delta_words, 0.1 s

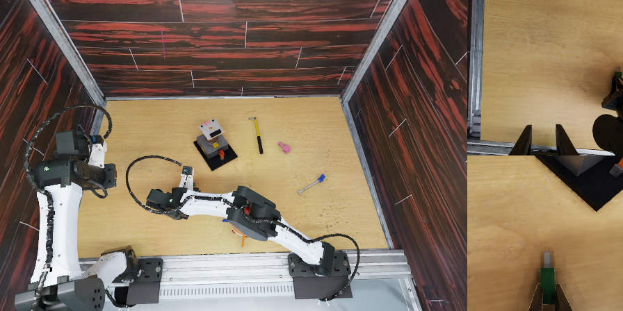R -146 922 385, 10 71 69, 99 -2 -12, 11. L -361 706 327, -4 93 38, 99 0 12, 26. Camera 936, 1 86 50, 100 -1 0

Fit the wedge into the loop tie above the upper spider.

R right 22 up 58 away 17 tipnear 4 ccw 3 tipright 3 close 11 L right 0 open 1
